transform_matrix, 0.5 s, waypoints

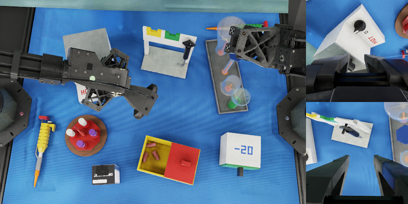R 100 -179 312, 57 30 -77, 4 -94 -33, 28. L 79 144 134, 34 35 -87, -88 45 -17, 27. Camera -180 4 819, 27 0 -96, 3 -100 1
right matrix: 0.821 0.043 0.570 0.100 -0.158 -0.941 0.299 -0.179 0.549 -0.335 -0.766 0.312; gripper: 0.028
left matrix: -0.334 -0.878 0.343 0.079 -0.824 0.449 0.346 0.144 -0.458 -0.166 -0.873 0.134; gripper: 0.027

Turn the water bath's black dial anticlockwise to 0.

right matrix: 0.821 0.045 0.570 0.100 -0.157 -0.941 0.299 -0.179 0.550 -0.335 -0.765 0.312; gripper: 0.029
left matrix: -0.774 -0.538 0.334 0.068 -0.413 0.828 0.379 0.121 -0.481 0.155 -0.863 0.099; gripper: 0.026
